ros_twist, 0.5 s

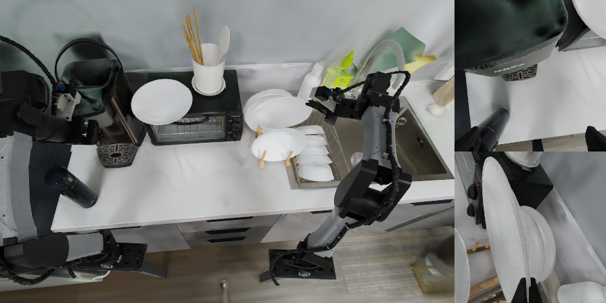R 449 -313 279, 53 72 -45, 82 -31 48, 4. L 268 348 312, 47 -2 -88, 0 -100 2, 93. Camera -95 -47 863, 51 0 -86, 3 -100 3

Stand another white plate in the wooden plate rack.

right_twist: {linear: {x: 0.012, y: -0.001, z: -0.080}, angular: {x: 0.00, y: 0.09, z: 0.00}}
right_gripper: {position: 0.000}
left_twist: {linear: {x: 0.000, y: 0.000, z: 0.000}, angular: {x: 0.00, y: 0.00, z: 0.00}}
left_gripper: {position: 0.093}
